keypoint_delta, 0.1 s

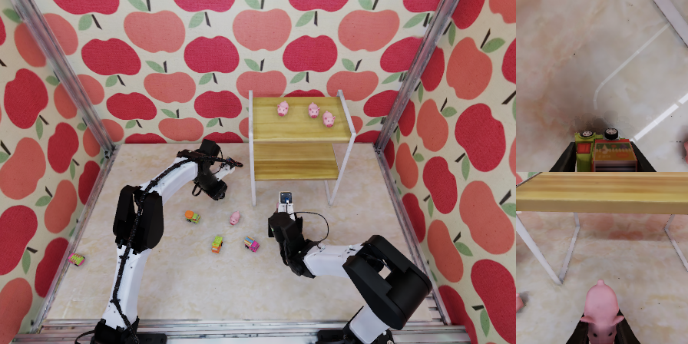R 76 791 474, -5 42 90, 100 1 5, 22. L -148 853 592, 20 96 20, 75 -2 -66, 47. Camera 890, 0 78 63, 100 0 0

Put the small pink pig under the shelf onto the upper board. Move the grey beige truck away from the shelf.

R507463501507506498498505497 L501466479503497498522495504
